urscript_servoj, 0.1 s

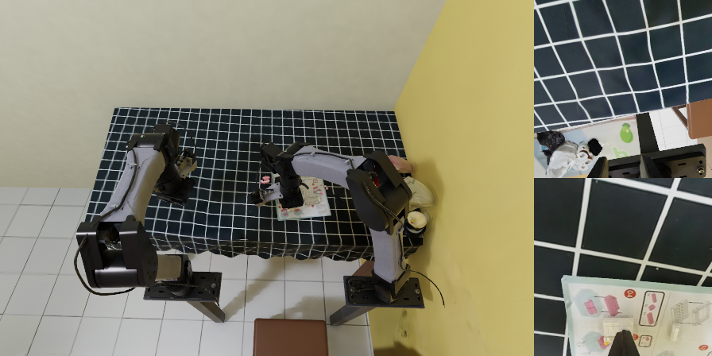R joints 46 115 82 -57 1 -58, 256 -16 30, 0 -1 -100, 97 23 -1, 0. L joints 3 74 63 -78 1 18, 201 292 137, -1 0 -100, -25 -97 0, 26. Camera -174 30 879, 52 2 -85, 3 -100 -1
servoj([0.7976, 2.0061, 1.4322, -0.9948, 0.0144, -1.0099]) # right
rq_move(255) # right
servoj([0.0449, 1.2990, 1.0959, -1.3623, 0.0138, 0.3070]) # left
rq_move(184) # left

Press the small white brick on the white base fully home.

servoj([0.7988, 2.0094, 1.4278, -0.9899, 0.0153, -1.0047]) # right
rq_move(182) # left
